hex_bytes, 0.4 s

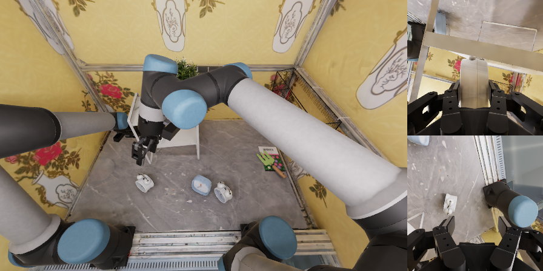R -184 426 274, -31 92 -26, -25 -34 -90, 65. L -286 587 522, 97 20 -13, 8 23 97, 37. Camera 799, 0 76 65, 100 -1 0

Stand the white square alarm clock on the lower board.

8008008008008008003CE7C47E47F87FE7FC807F09
